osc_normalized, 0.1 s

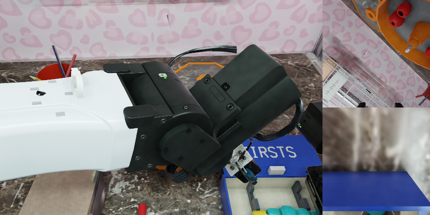R 159 -304 37, -1 -17 -98, -100 7 0, 15. L 261 -54 231, 84 -12 -53, -29 72 -63, 27. Camera -56 19 543, 71 -4 -70, -6 -100 0

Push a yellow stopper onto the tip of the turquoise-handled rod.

[-0.002, -0.002, -0.001, 0.000, 0.000, 0.000, 0.99, 0.000, 0.000, 0.000, 0.000, 0.000, 0.000, 0.43]
